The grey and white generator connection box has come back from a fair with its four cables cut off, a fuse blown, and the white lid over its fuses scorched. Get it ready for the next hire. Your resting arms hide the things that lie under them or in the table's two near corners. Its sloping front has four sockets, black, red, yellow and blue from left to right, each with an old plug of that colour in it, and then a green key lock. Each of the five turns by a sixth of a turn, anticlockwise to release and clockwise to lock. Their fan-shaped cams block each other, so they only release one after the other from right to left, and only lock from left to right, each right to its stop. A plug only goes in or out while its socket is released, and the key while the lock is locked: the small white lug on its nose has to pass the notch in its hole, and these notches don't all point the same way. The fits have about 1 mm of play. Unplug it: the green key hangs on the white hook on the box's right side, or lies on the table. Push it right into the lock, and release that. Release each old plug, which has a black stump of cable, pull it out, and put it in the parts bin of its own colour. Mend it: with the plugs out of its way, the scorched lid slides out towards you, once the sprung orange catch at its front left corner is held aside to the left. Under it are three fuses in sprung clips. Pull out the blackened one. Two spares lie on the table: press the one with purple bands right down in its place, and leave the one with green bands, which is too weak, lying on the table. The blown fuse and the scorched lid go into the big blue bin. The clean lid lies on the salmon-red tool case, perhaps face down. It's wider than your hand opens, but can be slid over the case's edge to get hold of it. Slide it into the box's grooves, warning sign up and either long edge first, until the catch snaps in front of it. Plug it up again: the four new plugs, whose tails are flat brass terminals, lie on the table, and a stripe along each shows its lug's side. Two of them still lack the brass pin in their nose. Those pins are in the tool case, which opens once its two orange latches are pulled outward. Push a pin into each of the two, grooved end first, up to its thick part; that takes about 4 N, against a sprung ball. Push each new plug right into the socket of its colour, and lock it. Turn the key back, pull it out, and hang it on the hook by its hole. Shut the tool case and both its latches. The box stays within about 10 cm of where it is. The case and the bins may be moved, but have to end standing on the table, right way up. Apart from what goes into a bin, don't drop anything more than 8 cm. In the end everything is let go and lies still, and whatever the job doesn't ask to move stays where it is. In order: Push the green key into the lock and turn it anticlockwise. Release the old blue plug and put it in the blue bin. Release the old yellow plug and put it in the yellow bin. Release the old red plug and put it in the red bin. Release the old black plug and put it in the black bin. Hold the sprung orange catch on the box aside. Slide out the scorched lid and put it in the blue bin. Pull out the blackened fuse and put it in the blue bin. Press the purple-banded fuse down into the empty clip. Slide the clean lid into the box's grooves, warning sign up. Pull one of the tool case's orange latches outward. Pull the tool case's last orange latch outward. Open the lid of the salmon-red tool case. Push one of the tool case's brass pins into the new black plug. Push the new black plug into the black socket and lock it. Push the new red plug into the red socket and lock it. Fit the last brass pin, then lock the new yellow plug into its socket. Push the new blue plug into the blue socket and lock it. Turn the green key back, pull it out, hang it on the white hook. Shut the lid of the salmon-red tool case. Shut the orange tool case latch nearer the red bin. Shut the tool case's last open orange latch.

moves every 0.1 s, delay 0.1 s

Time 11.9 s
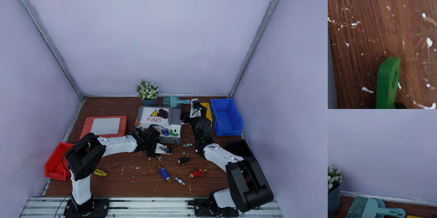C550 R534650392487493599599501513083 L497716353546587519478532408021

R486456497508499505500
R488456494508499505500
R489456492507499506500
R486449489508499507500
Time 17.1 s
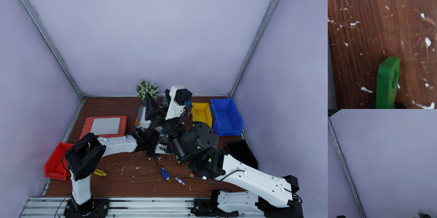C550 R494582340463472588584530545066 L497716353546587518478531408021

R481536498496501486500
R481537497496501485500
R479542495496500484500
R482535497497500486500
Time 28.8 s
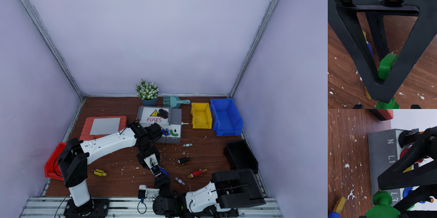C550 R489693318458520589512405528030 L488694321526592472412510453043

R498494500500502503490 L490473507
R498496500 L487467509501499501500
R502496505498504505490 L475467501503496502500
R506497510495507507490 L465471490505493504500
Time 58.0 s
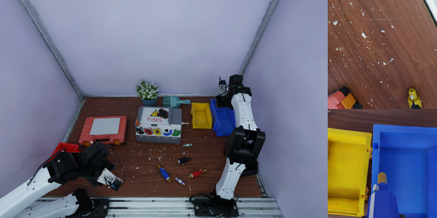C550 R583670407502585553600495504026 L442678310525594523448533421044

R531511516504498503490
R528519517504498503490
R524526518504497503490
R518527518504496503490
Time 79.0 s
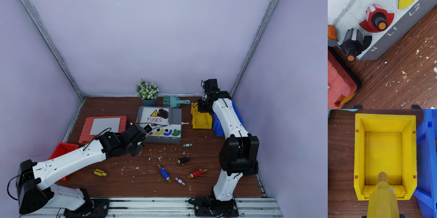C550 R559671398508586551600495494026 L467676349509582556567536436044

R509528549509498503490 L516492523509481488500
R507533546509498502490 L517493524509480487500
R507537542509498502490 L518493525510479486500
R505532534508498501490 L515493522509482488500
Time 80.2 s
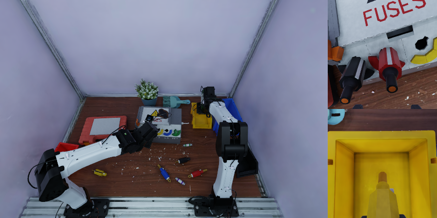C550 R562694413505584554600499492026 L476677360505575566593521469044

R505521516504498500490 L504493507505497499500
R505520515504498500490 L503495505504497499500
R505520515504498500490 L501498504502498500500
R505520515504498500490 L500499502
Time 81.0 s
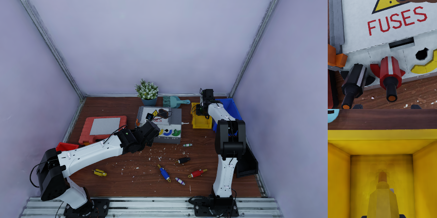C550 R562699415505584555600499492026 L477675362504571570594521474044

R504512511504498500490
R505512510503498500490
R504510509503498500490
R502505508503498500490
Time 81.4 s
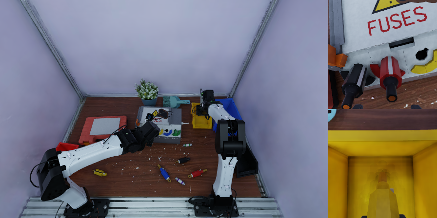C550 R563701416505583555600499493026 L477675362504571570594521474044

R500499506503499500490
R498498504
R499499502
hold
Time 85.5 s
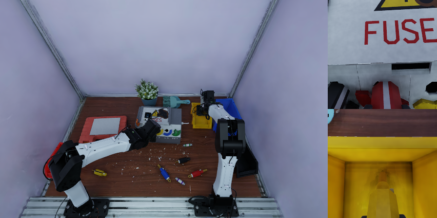C550 R563702418504582557600499494026 L479687372505572570600499494026

L500500499497455453490
L500501499498464462490
L501501499498472471490
L500501499498480479490
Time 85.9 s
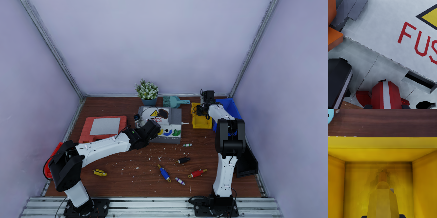C550 R563702418504582557600499494026 L479687372506571570587462531026

L500501499498484482490
L500501499498486485490
L501501498498487486490
L501501498498487486490
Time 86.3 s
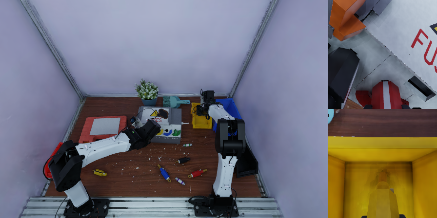C550 R563702418504582557600499494026 L479687372506571570575450544026

L500501498498487486490
L500502498498490489490
L500500500500500500490
L500500500500500500490
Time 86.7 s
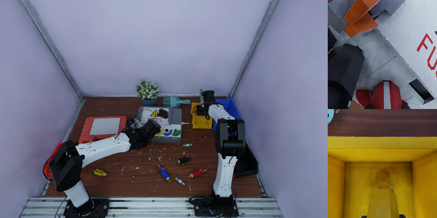C550 R563702418504582557600499494026 L479687372507571570568445549026

hold
hold
L500500500500502502490
L500500500500504504490
L500500500500504504490
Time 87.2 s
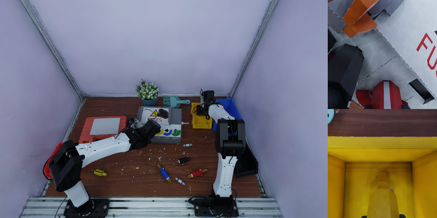C550 R563702418504582557600499494026 L479687372507571570569446548026

L500500500500503503490
L500497498
L500495496
L500495496
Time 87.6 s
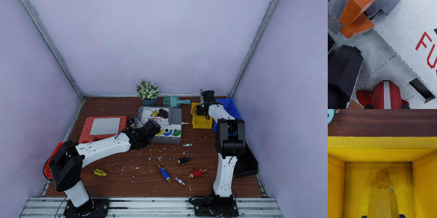C550 R563702418504582557600499494026 L479687372507571570571447547026

L499493494
L498491493
L498491493
L497491493
L497491493
L497491493
L497491493
L497491493
L498492494
L498494496
L498496499
L498498501
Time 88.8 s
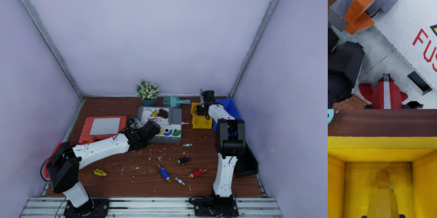C550 R563702418504582557600499494026 L479685370507571570572448546026

L499498501
L499499501
L499499501
L499499501
L499499501
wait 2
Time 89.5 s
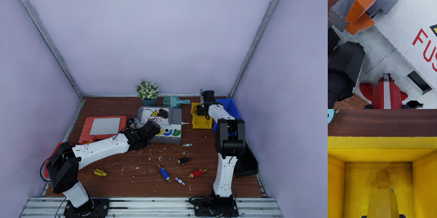C550 R563702418504582557600499494026 L479685370507571570572448546026

hold
hold
hold
R500500500500500500520 L499489491
R500500500500500500520 L498478480
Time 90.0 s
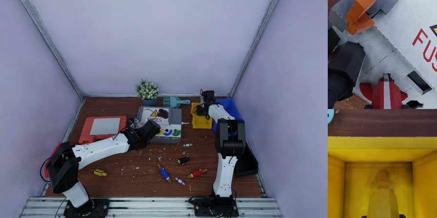C550 R563702418504582557600499494028 L479685369506571570572448546026

R500500500500500500514 L497468471
L497472478
L493469494500499501490
L487468509499498504490
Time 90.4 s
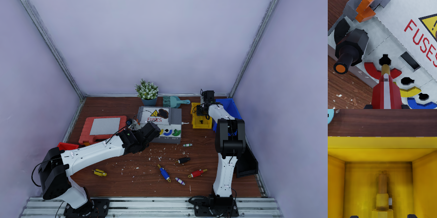C550 R563702418504582557600499494044 L478677362508572569573449546026

L484461516498498505490
L488473513499499505490
R499478494 L482473513496502508490
R497456488 L476472515493503511490
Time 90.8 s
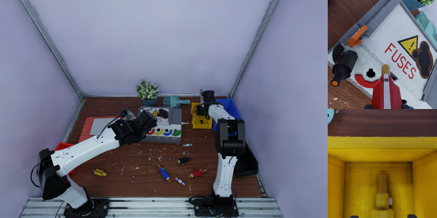C550 R563702418504582557600499494044 L475663365505571570571448548026

R497437480 L462463517491504511490
R497424473 L454462512490505511490
R489438469 L453480504487507512490
R481461466495500501500 L457493500486508512490
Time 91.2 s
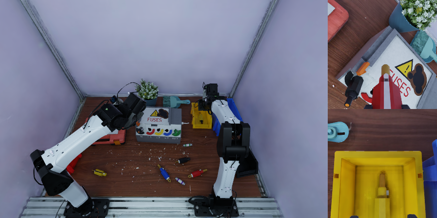C550 R563683416504579561600500493044 L462647371499574567573455551026

R474483465491501501500 L461500500486509511490
R481499472491502500500 L476504500490509508490
R477502477492504500500 L477506503491509506490
R472499480494505500500 L474508506491509505490
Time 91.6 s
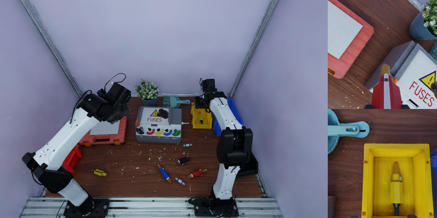C550 R555675410503581559600501494044 L448644372493581559579468553026

R463497481495506501500 L466506508491508505490
R471496485497505500500 L474503508494507503490
R474499486497506500500 L477505508495508503490
R474503485496507500500 L476509508494509503490
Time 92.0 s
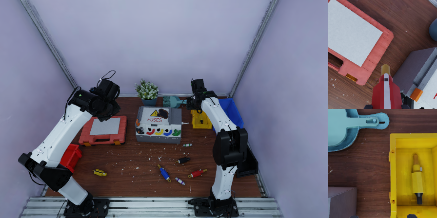C550 R542674406502583556600502493044 L436646373489585551581478554026

R468503485496507500500 L469511510493509503490
R474504487496506499500 L475511508495507502490
R474509486496506499500 L477514505495508501490
R475514484495507498500 L476518502494509501490
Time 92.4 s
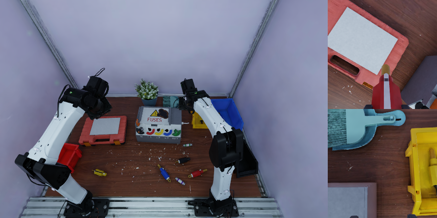C550 R531671403502582557599504489044 L425648375487588546583484553026

R470516482494508497500 L469518501494509500490
R476515485495506497500 L476511503498508499490
R476514484496506497500 L478510502499509499490
R478513481496507497500 L477511501500510498490
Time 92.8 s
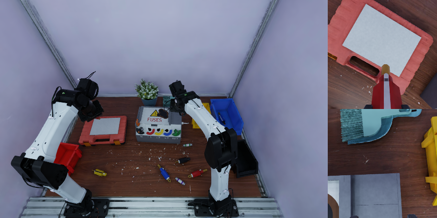C550 R520671400503583556599505486044 L414654372487592537585491552026

R473512479497508497500 L471514500499510498490
R478512483497506496500 L477510503500508498490
R479513481497506496500 L479511503501510498490
R480513480498507496500 L478512501501510497490
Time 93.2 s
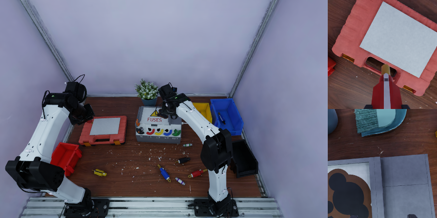C550 R510671394504583556598506483044 L404658369488594533586493550026

R476512477498507496500 L471516496501511496490
R481511481498506496500 L477510499502508497490
R480510480499506496500 L480510498503510497490
R482510478500507495500 L480511497504511497490
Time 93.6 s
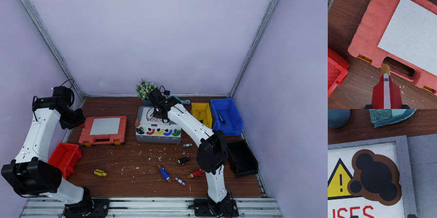C550 R500671389505582557598508480044 L393662365491595529588494548026

R478510474501507495500 L475515492504511496490
R484510479500505495500 L479511496504509497490
R485510478500505495500 L481510496506510497490
R486509478501506495500 L480511494507511497490
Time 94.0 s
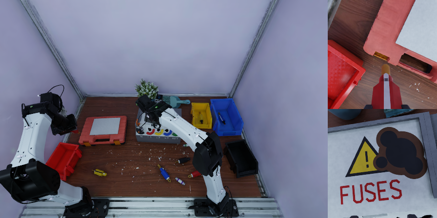C550 R490671382505581559597509479044 L385666360495596527589492545026

R481508474502507495500 L476515488507511496490
R486509477502505495500 L480510494506510497490
R487509476502505495500 L483510494508511498490
R490509474503506495500 L483512491509512498490
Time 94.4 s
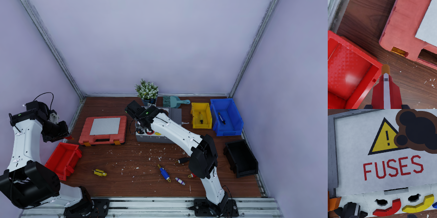C550 R481670374505579561597512477044 L377670353499596527590490542026

R487507471504506496500 L480516484510511497490
R490508476503504495500 L483510491509509498490
R488508476504504496500 L486509492511511499490
R488509476505505496500 L486511489513512500490
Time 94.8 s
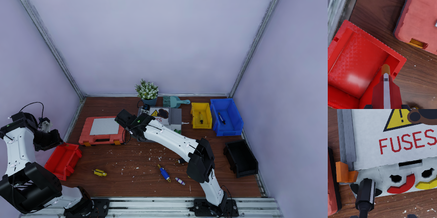C550 R474669366504577564596515476044 L370675345503596529591486538026

R485509473507505497500 L483515480514511499490
R489509478505504496500 L486510487513509500490
R494521496505504496500 L489515495514511502490
R499533513505505495500 L491523498515511503490
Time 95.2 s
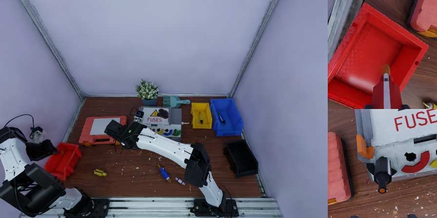C550 R466669357502574568595520476044 L364679336505594534592482535026

R503535520505506494500 L493523499514510502490
R504531515503504493500 L493524507512507503490
R505521509502503494500 L496522519511507504490
R508513505502502494500 L498524522510506503490
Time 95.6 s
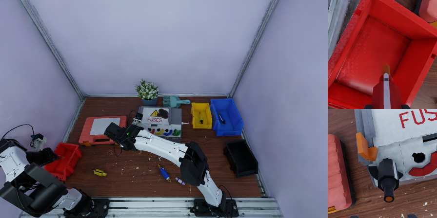C550 R464675360503572570594521474044 L363688332507592538593480530026

R510513504501502493500 L498516520509505503490
R511513503501502492500 L496514519509504502490
R512513503501502492500 L496514518508503501490
R510513502501502493500 L499516517507503500490
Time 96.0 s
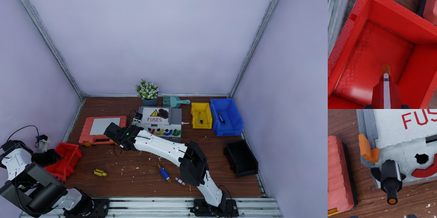C550 R464675361503571570594522474044 L363693334505591540595483527026

R508511502500501494500 L500516516506503499490
R504506501500501496500 L500515515506502499490
R503503500 L500514514506502498490
L500514513506501498490
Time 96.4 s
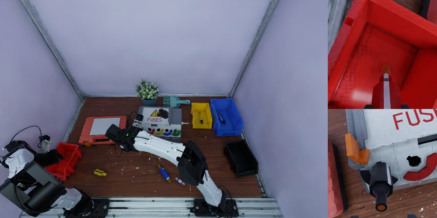C550 R466678362508570571595517472044 L363696336505591541595483526026

L500513513506501498490
R499498499 L501511513506502498490
R499498499 L501508512506502498490
R499498499 L502506511506502498490
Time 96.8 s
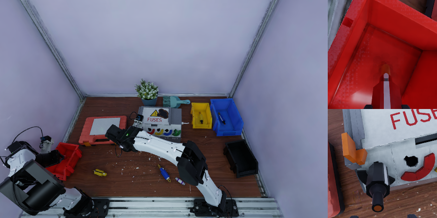C550 R467678362509570571595516472044 L362699336505591541595483526026

R498498500 L503506510505502498490
R498498500 L503506510505502497490
R498498500 L503505510505502497490
R498498500 L502504508505501498490
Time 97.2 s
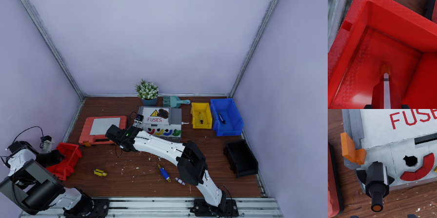C550 R467678361509570571595515472044 L362699337505591542595483525026

R498498500 L502502506504501499490
R498498500 L501500504
R499498500 L500499503
hold
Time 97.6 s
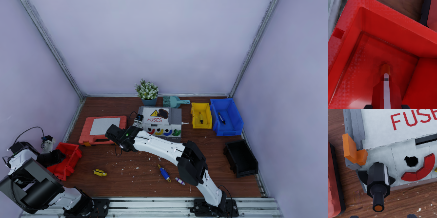C550 R467678362509570571595516472044 L363700339507589545595481523026

hold
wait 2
R499507509500500501500
R498512516500500502500
R498514519
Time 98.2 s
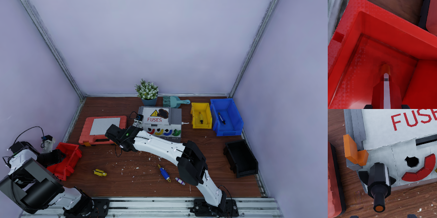C550 R466678362509570571594517472044 L363700339507589546595480523026

R499519518
R498523514498498499500
R497523510498497499500
R498519506498497499500
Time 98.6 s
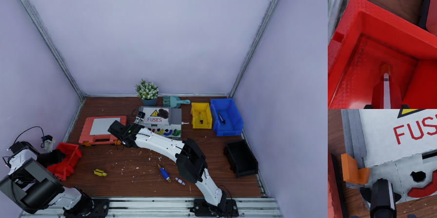C550 R467680368509569572593520470044 L363700339507589546595480523026

R498516506498497499500
R498515506498498499500
R499516507498498498500
R500518507497498498500
